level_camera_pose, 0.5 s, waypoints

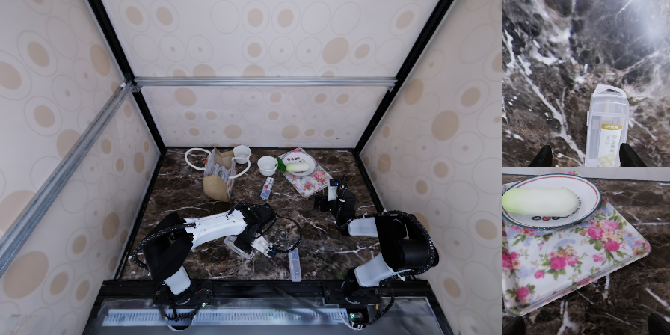R 353 821 520, -5 50 87, 100 -1 7, 95. L 2 825 293, 3 100 3, -52 4 -85, 50. Camera 892, 1 77 64, 100 -1 0
R588705380495550587600499507095 L500706323503600503448504415050

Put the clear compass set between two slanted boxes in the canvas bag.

L498707321499600500447499415049
